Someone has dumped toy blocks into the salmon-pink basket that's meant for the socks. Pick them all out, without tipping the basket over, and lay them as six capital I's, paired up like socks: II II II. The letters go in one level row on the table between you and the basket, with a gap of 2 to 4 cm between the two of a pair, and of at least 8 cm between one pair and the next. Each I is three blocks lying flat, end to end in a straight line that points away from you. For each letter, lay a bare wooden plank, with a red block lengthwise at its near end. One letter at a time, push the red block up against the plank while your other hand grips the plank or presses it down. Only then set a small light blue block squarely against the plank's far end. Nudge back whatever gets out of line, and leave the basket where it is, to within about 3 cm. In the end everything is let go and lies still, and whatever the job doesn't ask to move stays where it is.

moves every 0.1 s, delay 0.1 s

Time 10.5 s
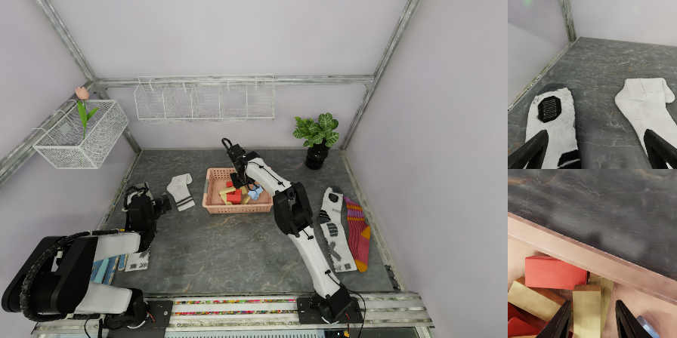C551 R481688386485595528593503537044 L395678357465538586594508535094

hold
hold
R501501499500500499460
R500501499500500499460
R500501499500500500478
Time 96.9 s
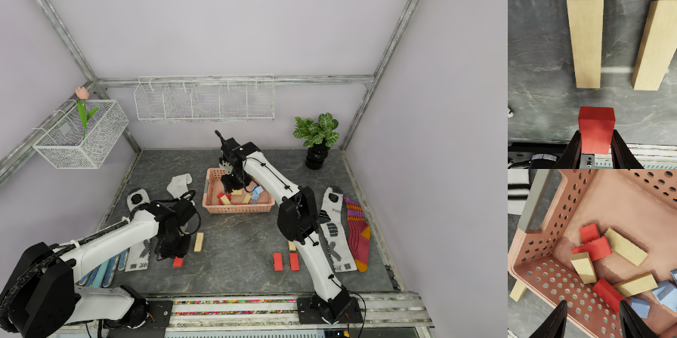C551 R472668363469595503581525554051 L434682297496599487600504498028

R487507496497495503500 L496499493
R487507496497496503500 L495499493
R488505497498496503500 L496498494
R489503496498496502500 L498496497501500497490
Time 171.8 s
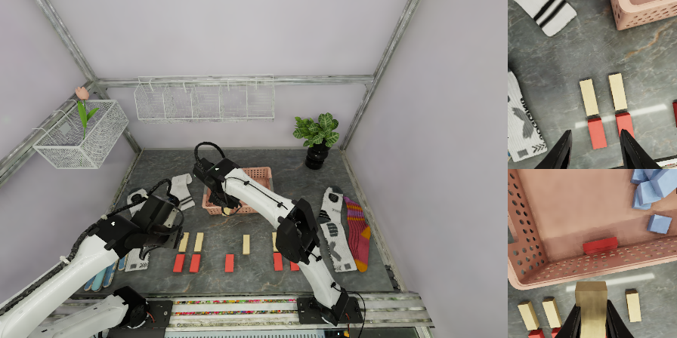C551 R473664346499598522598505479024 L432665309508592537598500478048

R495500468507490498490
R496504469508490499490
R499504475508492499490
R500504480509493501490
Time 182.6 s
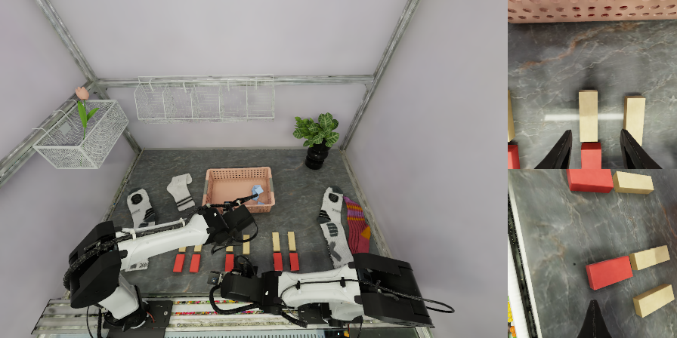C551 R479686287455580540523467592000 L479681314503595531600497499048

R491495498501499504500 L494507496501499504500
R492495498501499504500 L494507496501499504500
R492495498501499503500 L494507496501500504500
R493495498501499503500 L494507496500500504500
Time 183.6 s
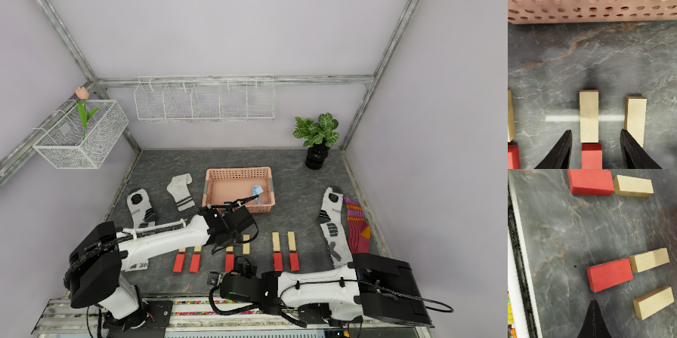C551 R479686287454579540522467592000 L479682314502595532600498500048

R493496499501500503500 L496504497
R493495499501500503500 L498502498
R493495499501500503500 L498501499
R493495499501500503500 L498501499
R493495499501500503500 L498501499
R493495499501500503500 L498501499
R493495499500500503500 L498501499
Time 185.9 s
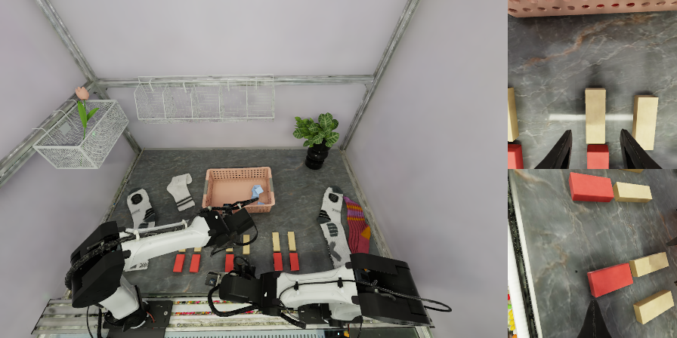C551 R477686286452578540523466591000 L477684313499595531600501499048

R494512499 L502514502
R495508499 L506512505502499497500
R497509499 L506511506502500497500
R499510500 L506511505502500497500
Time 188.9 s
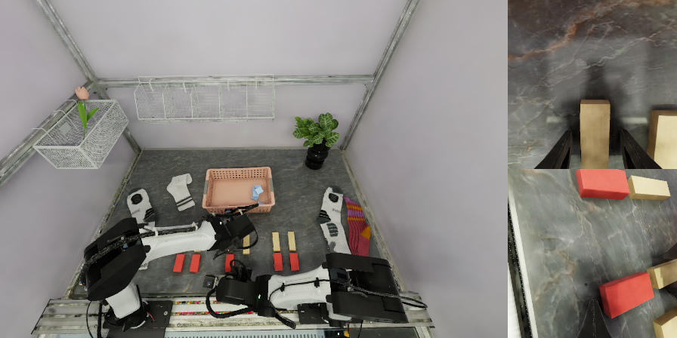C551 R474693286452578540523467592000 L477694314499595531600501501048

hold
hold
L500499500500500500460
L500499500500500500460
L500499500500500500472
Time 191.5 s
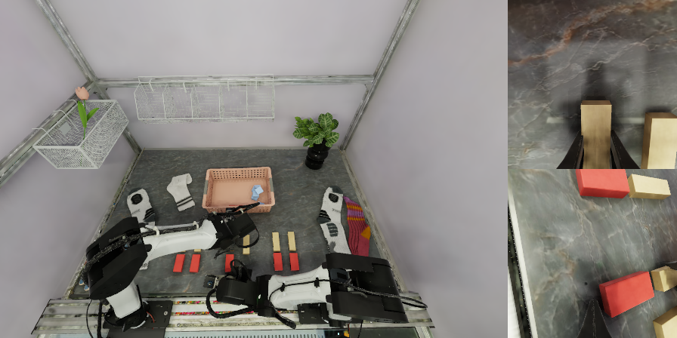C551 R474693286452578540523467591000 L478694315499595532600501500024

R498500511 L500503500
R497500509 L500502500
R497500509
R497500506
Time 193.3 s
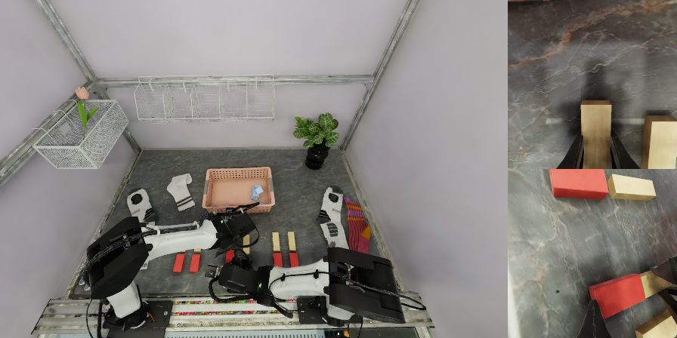C551 R474692293451577541523467591000 L478694315500595532600500500024

R499502501 L499501498
L500501498
L500501498
L500501498
L499501498
L499501498
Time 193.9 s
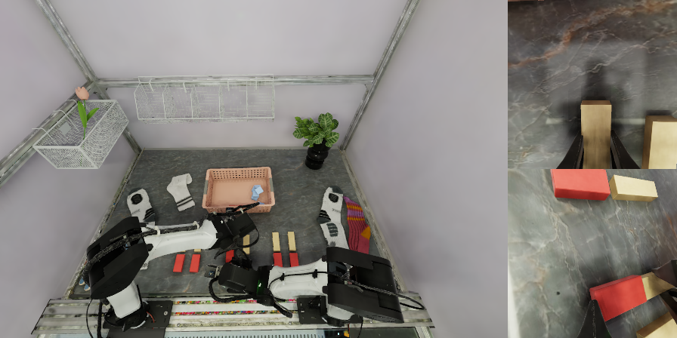C551 R474692293451577540522467592000 L478694315499595532600501500024

L499501498
L499501498
L499501498
L499501498
R500499496 L499499498
R500499492 L499497498
R500497488 L499497499
R501495487 L499497499
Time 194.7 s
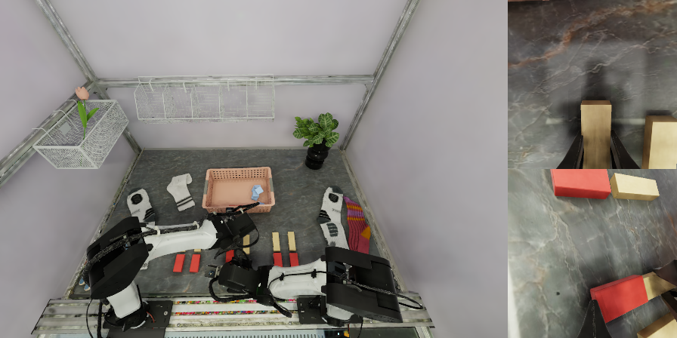C551 R474693293451578540522467592000 L478694315499595532600501500024

R502489488 L500497499
R502481492 L500497499
R498472495 L500497499500500499521
R493467496 L500497500500500499521
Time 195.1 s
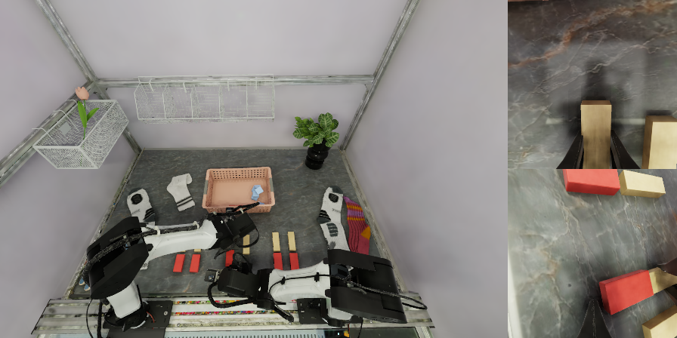C551 R475692290453578540521466592000 L478694315499595532600501500024

R481471494 L500497499499500499518
R472477494 L502498500
R476485494 L503498499
R473494494 L503491498
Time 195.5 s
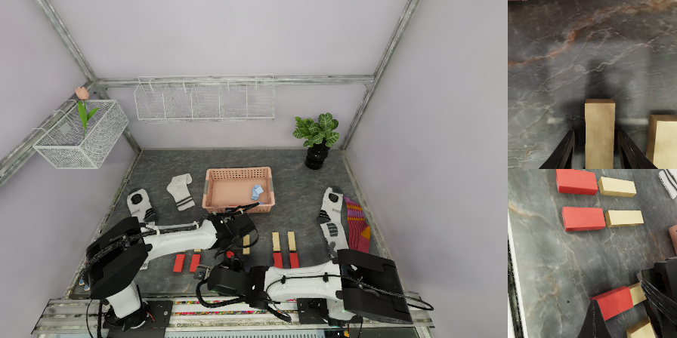C551 R466682290449576541523466591000 L477694315498595532600502500043

R472500493499501498500 L504485498
R469499493 L504482497
R464498492 L505474498
R462498492499501501500 L506466499501500497500
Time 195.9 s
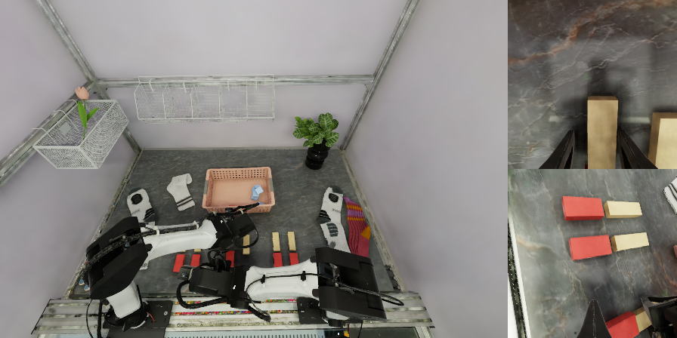C551 R456682289451577540522467592000 L477694314497595530600503500043

R472499492 L508467502502500496500
R478503492 L507465502503500495500
R481504491 L505464500503500496500
R488506492500501498500 L490466501502500496508
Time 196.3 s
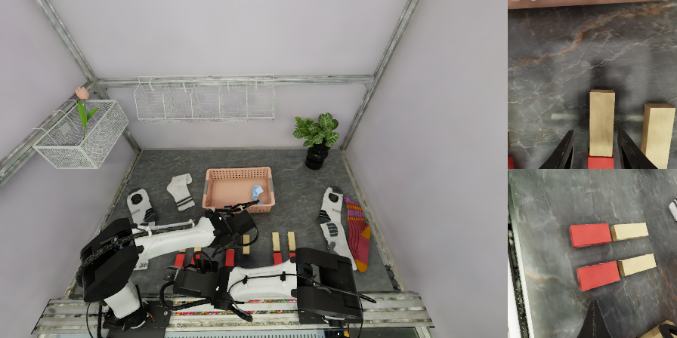C551 R447682289450577540523467592000 L476689314496595530600504500043

R498508492 L478466504502500496508
R505506494 L465475505502500496500
R505504495 L457486505
R505504495 L458494503
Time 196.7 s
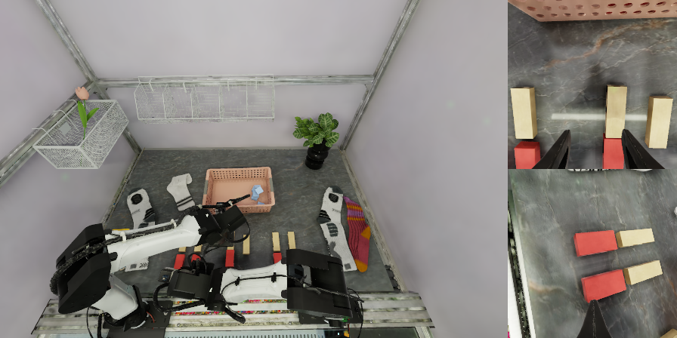C551 R444683288450577540523467592000 L469682314498595530600502501050

R505504495 L466497502502502498500
R505504495 L475496503503503497500
R505504494 L482495504504503496500
R505504494 L487494506504503495500
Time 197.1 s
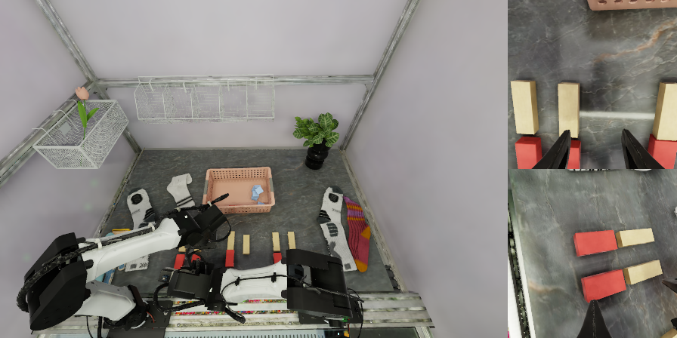C551 R444683288450577540523467592000 L456684312495596528600505502050

R504503495 L495492507504503495500
R503502496 L497492507504502495500
R502501496 L499492507504502496500
R503501496 L497493506504501496500
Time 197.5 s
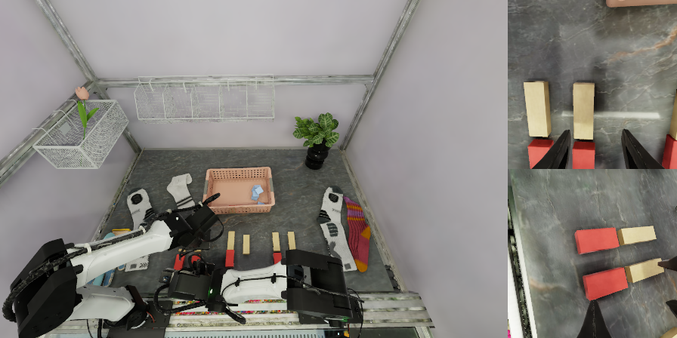C551 R445684288451577540523467592000 L450685311496596528600504500050

R503501496 L497493506504501496500
R502501496 L497493506504501496500
R502501496 L497493506504501496500
R502501496 L497493506505501496500
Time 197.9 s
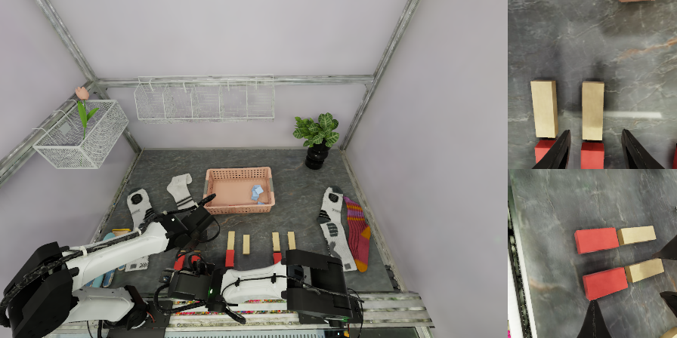C551 R445684288451577540523467592000 L447686311496596528600504500050

R502501496 L500492506505501496500
R502501496 L503491507504501496500
R502501497 L505490509504500496500
R503502498 L505491509504500496500
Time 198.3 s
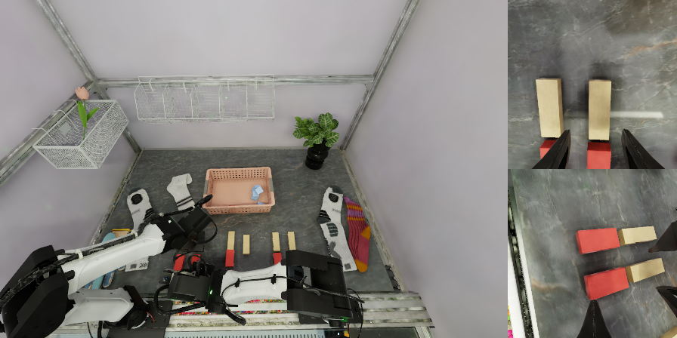C551 R444684287451577540523467592000 L445686310496596528600504499050

R503502500 L506490509504500496500
R502501500 L506490508504500496500
L506490508504500496500
L506490508504500496500
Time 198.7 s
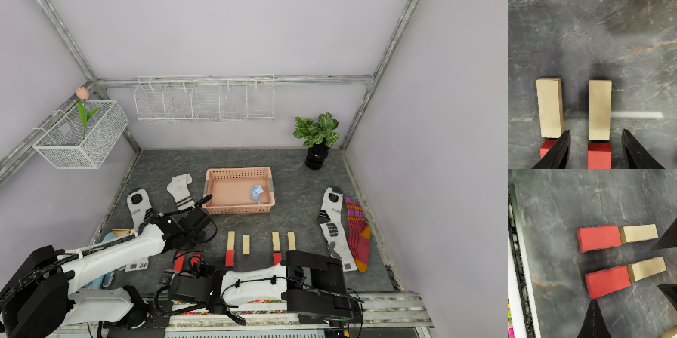C551 R445685287451578540523467592000 L445686310496596528600504499050

L506490508504500496500
L506491508504500496500
L505491508504500496500
L504492507503500497500
L504493506503500497500
L504494505502500498500
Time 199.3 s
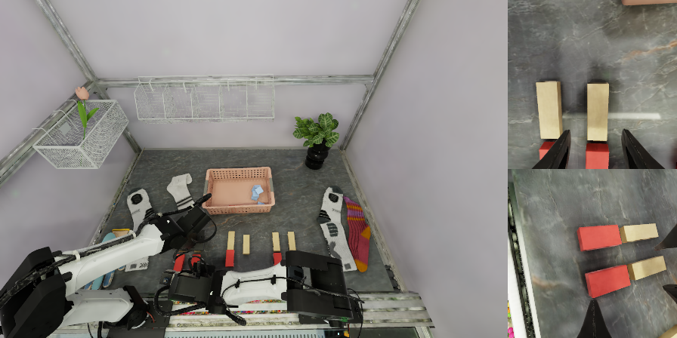C551 R445685287452578540523467592000 L446685311498596530600502500050

L504494505502500498500
L503494505502500498500
L503494505502500498500
L503494505502500498500
L504494505502500498500
L504494505502500498500
L504494505502500498500
L504494505502500498500
L504494505502500498500
L503495504
L502497503
hold
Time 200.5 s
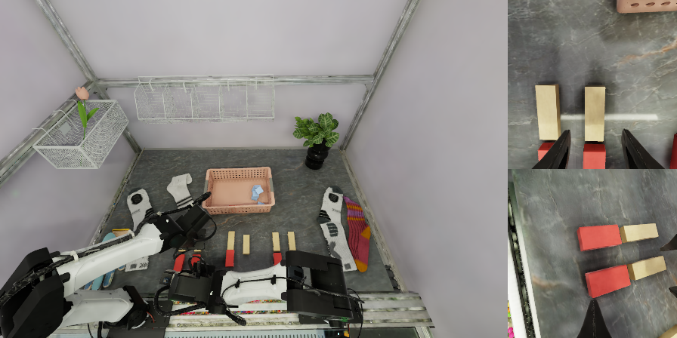C551 R445685287452578540523467592000 L447684312499595531600501500050

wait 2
R496507498 L499507502
R494514497 L498513502
R492517497 L497517502
R492520498 L496522499
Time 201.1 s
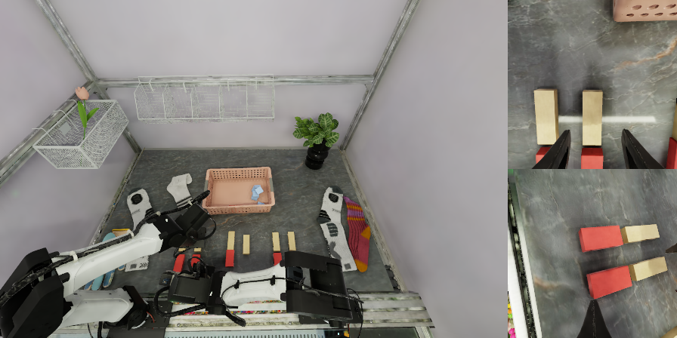C551 R445686286451578540523467592000 L447684314501594533600499500050

R493518500 L495524497498501502500
R493514500 L496523497498501502500
R493512500 L496522497498501502500
R494510500 L497517497498501502500
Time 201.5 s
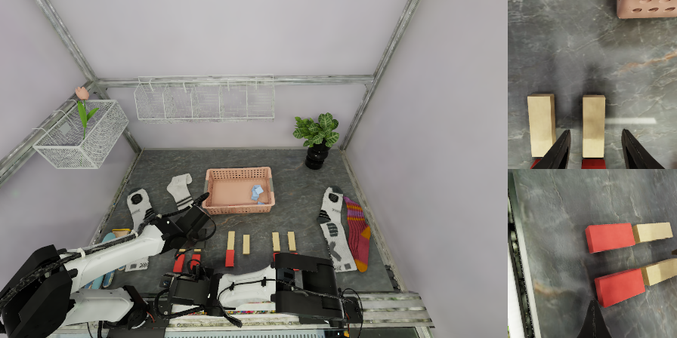C551 R443690286452578540522467592000 L447688314502594534600498499050

R496508500 L497517497498500502500
R496506500 L497517498497500502500
R497506500 L497519498497500503500
R497506501 L496518497497500503500
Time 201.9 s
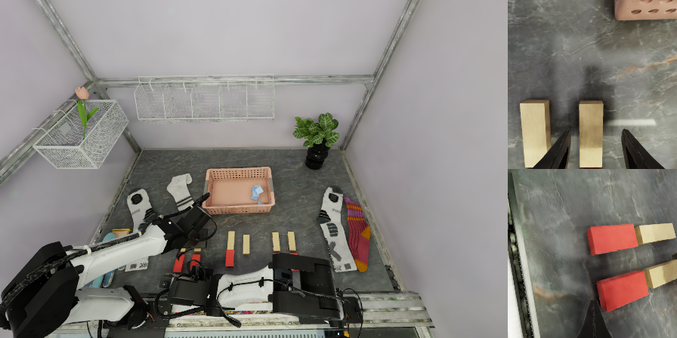C551 R443691286452578540523467592000 L448690316502594534600498499050

R497506500 L496515495497500503500
R497506500 L495512494497500503500
R498506500 L495512493497500503500
R498506500 L494512493497500503500
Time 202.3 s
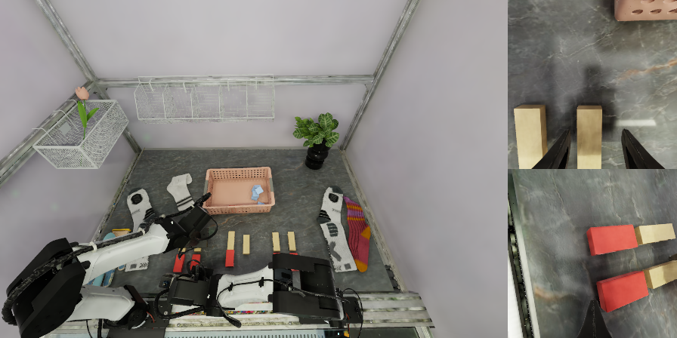C551 R443691286451578540523467592000 L448691316502594534600498499050

R498506500 L494512493497500503500
R498506500 L494512493497500503500
R498506500 L494512492496500503500
R498506500 L494512492496500503500
R498504500 L494512492496500503500
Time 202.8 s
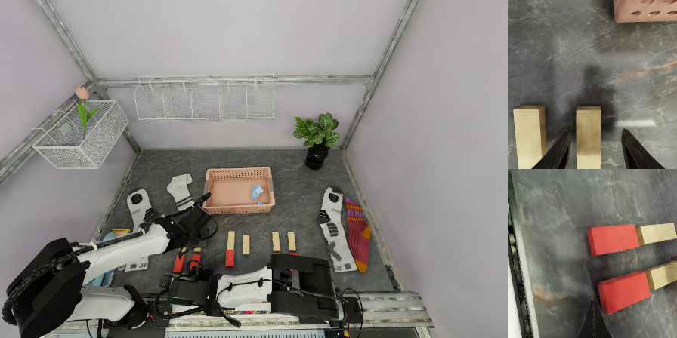C551 R443691286451578540523467592000 L448691317503594535600497499050

L494512492496500503500
L494512492496500504500
L494511493497500503500
L496507495
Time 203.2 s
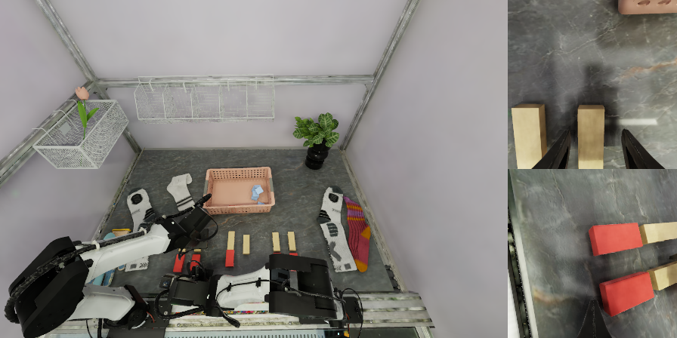C551 R443692286452578540523467592000 L447693316501594533600499499050

L497504497
L498503498
L498503498
L498503498
L498502498
L498502498
L498502498
L498502498
L498502498
L499502498
L499502499
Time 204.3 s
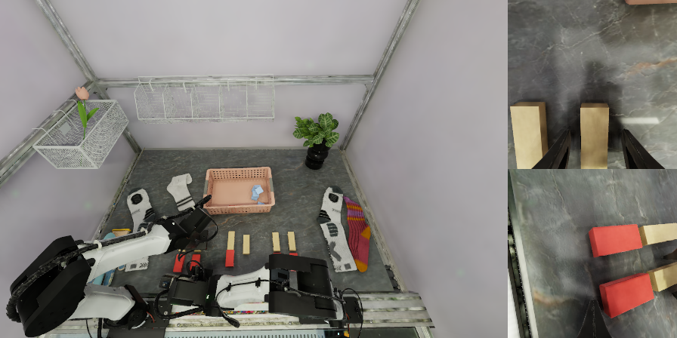C551 R442692286451578540523467592000 L447694315501595532600500499050

hold
hold
L499501500500500501460
L500501500500500501460
L500501500500500501469
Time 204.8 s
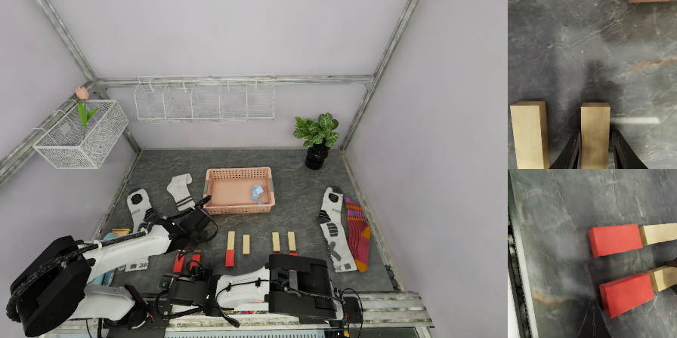C551 R442692286451578540523467592000 L447694315500595532600500499028

L500501500500500500478
L500501500500500500478
L500500500500500500478
R501500505
R501500510
R501500509
R501501510
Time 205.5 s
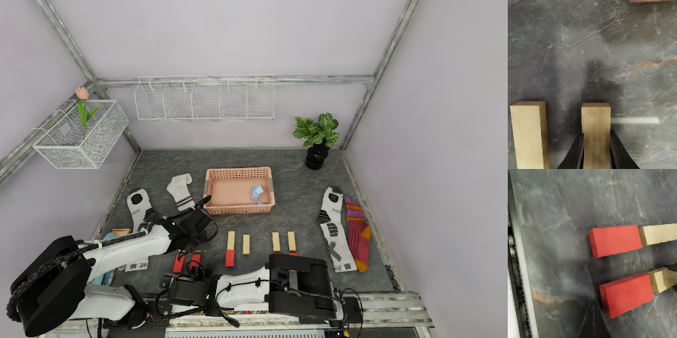C551 R442692286451577540523467591000 L447694315500595532600500499023

R501501511
R501501513
R501502509
R500502508
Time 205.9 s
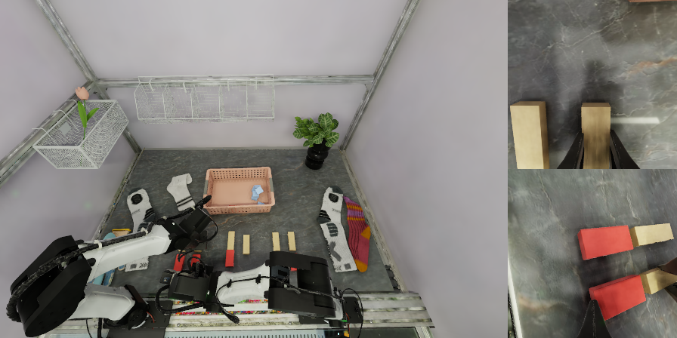C551 R442692289451577541525467591000 L447694315500595532600500499024

R500502508
R500502509
R500501507
R499501504
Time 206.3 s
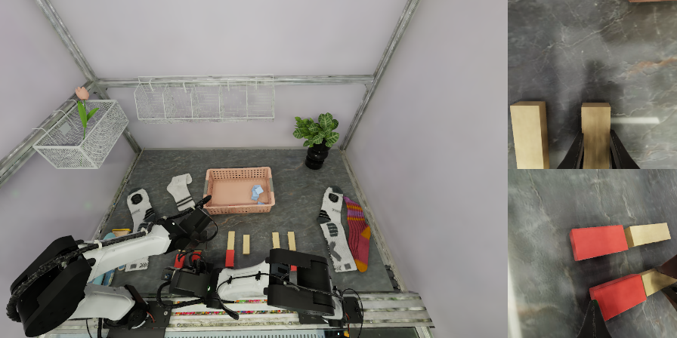C551 R442692291452577541525466591000 L447694315500595532600500499024

R499501502
hold
hold
R500501502
R500501502
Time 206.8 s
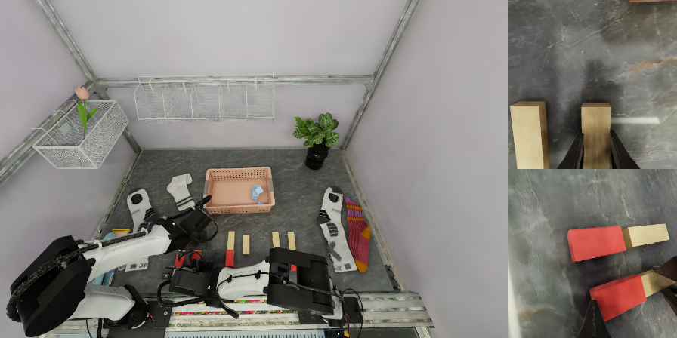C551 R442692291451577541524466591000 L447694315500595532600500499024

hold
hold
hold
hold
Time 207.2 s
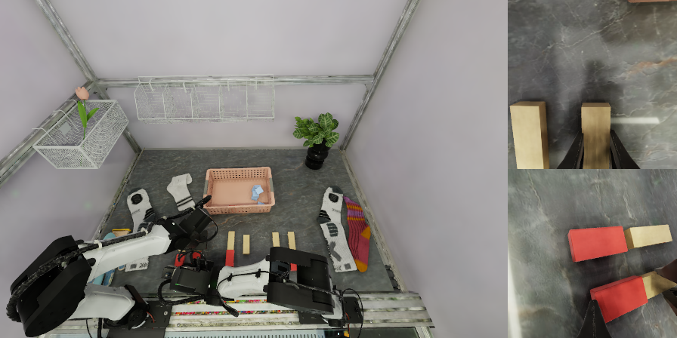C551 R442692292451578540523467592000 L447694315500595532600500499024

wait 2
R500500496 L499499500
R500500492 L499497500
R501498488 L500497500
R501496488 L500497500
R501488488 L499497500
R501481490 L500497500
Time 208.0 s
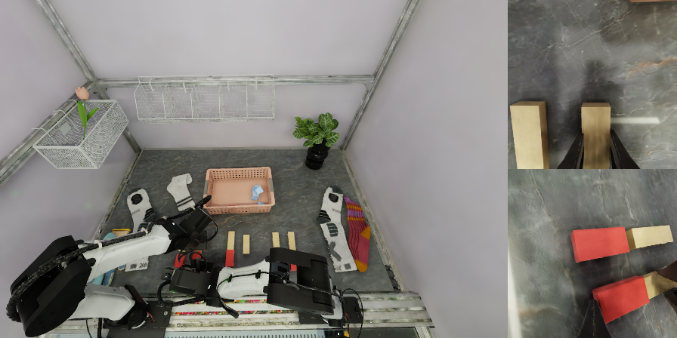C551 R442692290451578539522467592000 L447694315500595532600500499024

R499472493 L500497500500500501521
R496464494 L500497500500500501521
R483465492501501503500 L500497500500500500518
R472469491501501503500 L500497500
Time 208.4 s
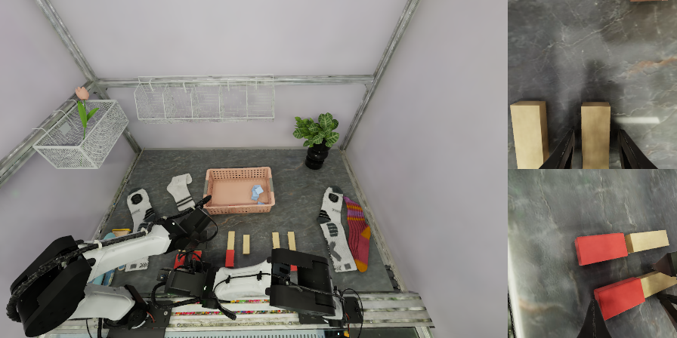C551 R440688290452578539522467592000 L447694315500595531600500499043

R469482491 L500490500
R473500491 L501483499
R494518492499501494500 L502476499
R509522493499501492500 L504469501
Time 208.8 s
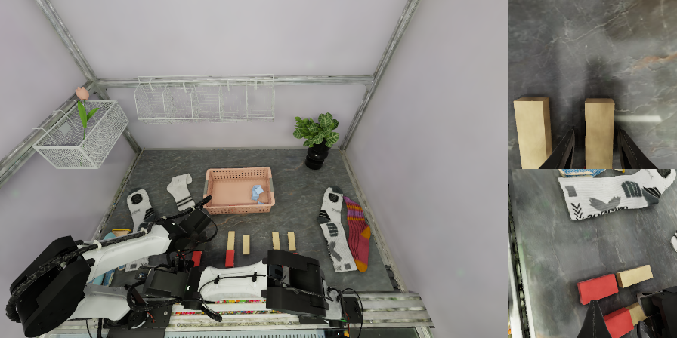C551 R428680289447575540524468592000 L446693314499595530600501499043

R512514493500501494500 L504467500
R510508494500501496500 L502468498
R509508494500501496500 L492472497
R509508494500501496500 L485475497
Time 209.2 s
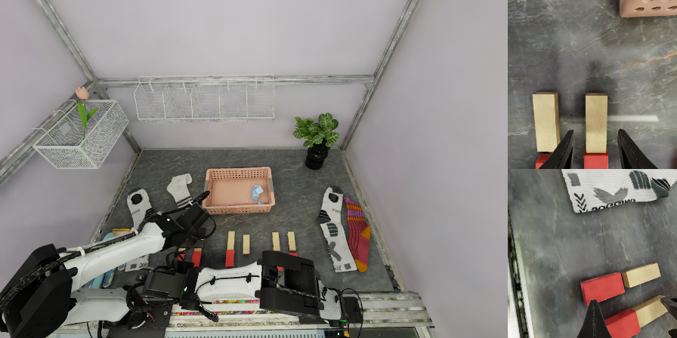C551 R428682288449576540523467592000 L446687314500595531600500499043

R509507494500501496500 L478483498500500500508
R508507494500501497500 L476491499500500500508
R508507494500501497500 L478498499
R507506494500501497500 L482502496
